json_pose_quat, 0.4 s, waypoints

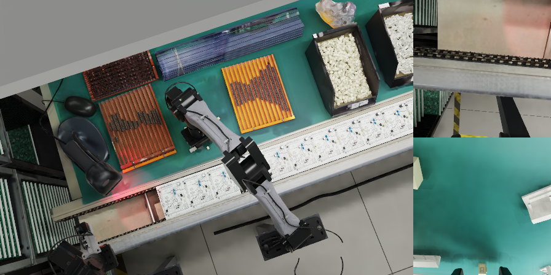R 368 -73 21, -35 -8 -93, 24 -97 0, 29. L 142 320 104, 16 2 -99, 10 -100 0, 30. Camera 149 -5 1337, 18 -6 -98, -33 -94 0
{"right": {"position": [0.368, -0.073, 0.021], "rotation": [0.021, 0.976, 0.121, -0.182], "gripper": 0.029}, "left": {"position": [0.142, 0.320, 0.104], "rotation": [0.005, -0.995, -0.047, -0.083], "gripper": 0.030}}

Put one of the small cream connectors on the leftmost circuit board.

{"right": {"position": [0.360, -0.076, 0.015], "rotation": [0.021, 0.973, 0.121, -0.198], "gripper": 0.030}, "left": {"position": [0.142, 0.319, 0.104], "rotation": [0.004, -0.995, -0.047, -0.083]}}
